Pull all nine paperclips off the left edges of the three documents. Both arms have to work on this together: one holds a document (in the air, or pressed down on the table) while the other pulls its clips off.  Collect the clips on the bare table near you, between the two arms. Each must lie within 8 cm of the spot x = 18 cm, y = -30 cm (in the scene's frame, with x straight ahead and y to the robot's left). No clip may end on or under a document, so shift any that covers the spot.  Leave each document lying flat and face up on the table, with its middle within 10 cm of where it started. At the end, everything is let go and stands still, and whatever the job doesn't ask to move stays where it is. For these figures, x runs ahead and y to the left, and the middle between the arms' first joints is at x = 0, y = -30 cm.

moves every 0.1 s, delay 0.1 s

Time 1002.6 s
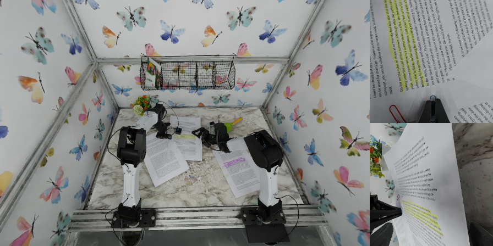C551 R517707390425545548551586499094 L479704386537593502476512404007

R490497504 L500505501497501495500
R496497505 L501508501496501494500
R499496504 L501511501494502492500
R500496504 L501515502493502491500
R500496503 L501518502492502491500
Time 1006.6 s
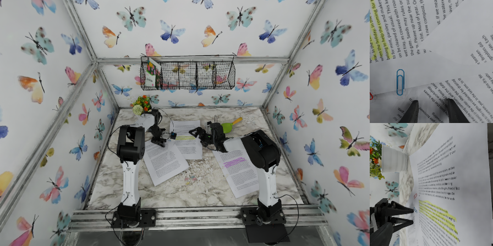C551 R514706391426545550551586497094 L469715381529595491479498402036

L494510500502499505500
L494510500502499505500
L494510500501499505500
L494510500501499505500
L494510500501499505500
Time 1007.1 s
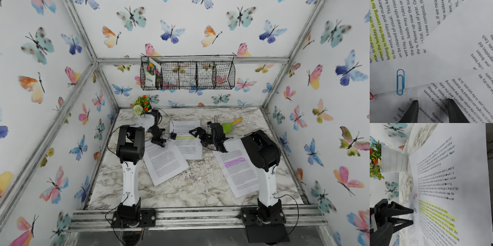C551 R515707391426545550551586497094 L469715381529595492479498402036

L494509499501499505500
L494509499501499505500
L494509499500499505500
L494509499500498505500
L494509499500499505500
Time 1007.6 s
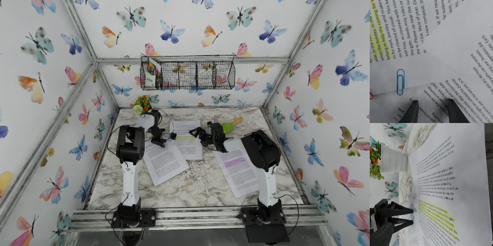C551 R515707391426545550551586497094 L469715381530595492479499402036

L494509499500499505500
L494509499500499504500
L494509499500499504500
L494509499500499505500
R500498501 L494511499500499505500
R500497501 L494512498501499505500
R500496501 L494514497501499505500
R500496501 L494515496500499505500
R500495501 L494516497500499505500
R500494501 L493517496499499505500
R500493501 L493517495498499505500
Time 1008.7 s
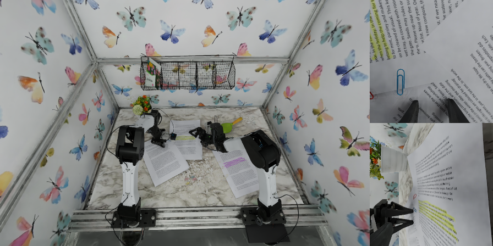C551 R515707391426546550551586498095 L469715381530595494479501402036

R500492501 L493516496498499505500
R499492501 L494515495498499505500
R499491501 L494515495498499505500
R500491501 L494516495498499505500
R500491501 L494515495498499505500
R500490501 L493515495498499505500
R499490501 L493515495498499505500
R499490501 L493515495498499505500
R499489502 L494515495498499505500
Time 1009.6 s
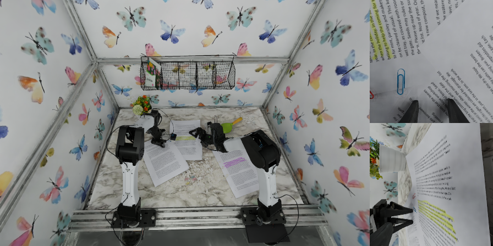C551 R515707391426547549552585496095 L469716381530595494479501402036

R499489502 L494515495498499505500
R499490503 L494515496498499505500
R499492503 L493515496498499505500
R498493503 L493515496498499505500
R498494502 L493515496498499505500
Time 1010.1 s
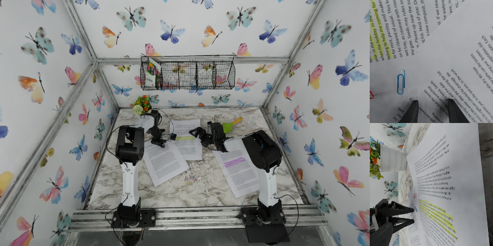C551 R515706390426547549552585496095 L469716381530595494479501402036

R498494502 L493515496498499505500
R499494503 L493516496498499505500
R499495503 L493516496498499505500
R499496502 L493516496498499505500
R499497501 L493516495498499505500
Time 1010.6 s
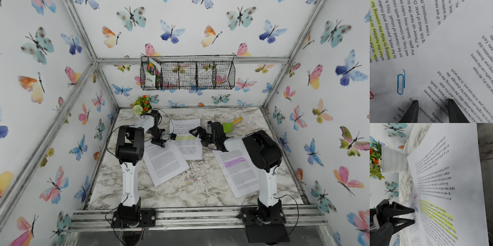C551 R515705391426546549552586497095 L469715381530595495480501402036

R499498500 L493516495498499505500
R499498500 L493516495498499505500
R499498500 L493516495498499505500
L493516495497499505500
L493517495497499505500
L493517495497499505500
L494517495498499505500
R499498500 L493516496498499505500
R498497500 L493516495498499505500
R498495500 L493515495497500505500
R498493500 L494515495497500505500
R497490500 L494513495498500505500
R496488500 L494513496498499505500
